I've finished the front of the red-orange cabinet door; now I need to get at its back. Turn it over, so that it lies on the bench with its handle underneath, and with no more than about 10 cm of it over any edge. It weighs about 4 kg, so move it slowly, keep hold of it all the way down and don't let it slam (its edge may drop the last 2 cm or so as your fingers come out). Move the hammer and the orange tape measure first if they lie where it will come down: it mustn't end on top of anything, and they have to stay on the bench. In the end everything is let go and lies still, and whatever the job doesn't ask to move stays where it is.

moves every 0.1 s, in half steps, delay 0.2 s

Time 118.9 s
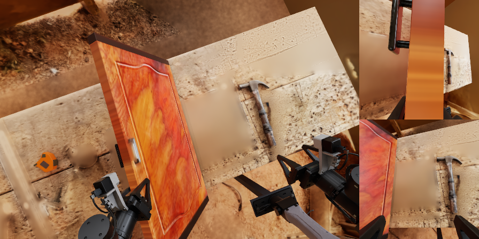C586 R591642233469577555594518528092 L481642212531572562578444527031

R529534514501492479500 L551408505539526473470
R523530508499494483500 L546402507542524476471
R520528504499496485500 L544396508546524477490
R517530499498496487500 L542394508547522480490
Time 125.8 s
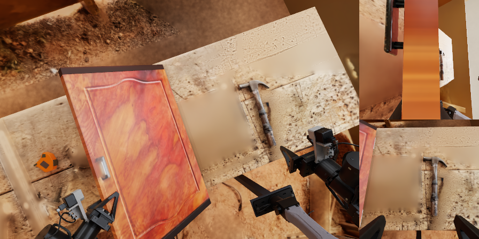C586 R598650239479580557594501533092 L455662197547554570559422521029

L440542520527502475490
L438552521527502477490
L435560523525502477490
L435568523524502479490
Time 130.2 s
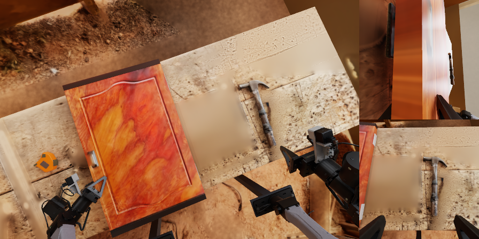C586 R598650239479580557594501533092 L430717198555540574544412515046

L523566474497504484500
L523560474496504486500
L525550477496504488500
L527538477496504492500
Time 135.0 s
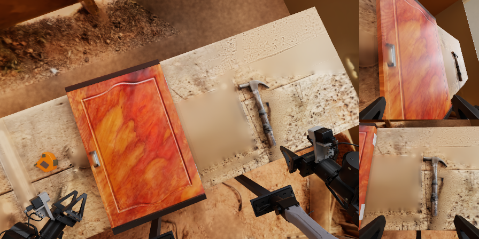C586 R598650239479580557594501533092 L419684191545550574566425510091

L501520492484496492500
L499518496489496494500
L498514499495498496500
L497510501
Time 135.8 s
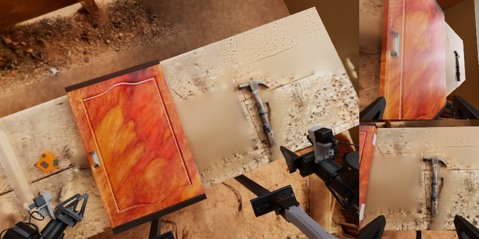C586 R598650239479580557594501533092 L420687189546556569561424522091

hold
hold
hold
hold
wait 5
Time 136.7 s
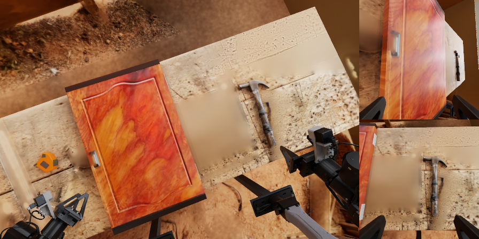C586 R598650239479580557594501533092 L420687189546556569561424522091

hold
hold
hold
hold
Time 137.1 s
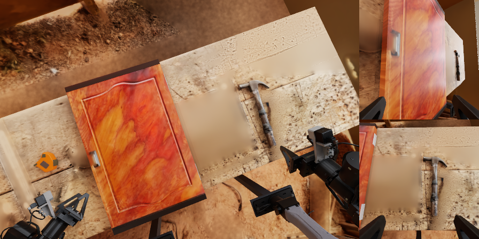C586 R598650239479580557594501533092 L420688189546556568561423522091

done
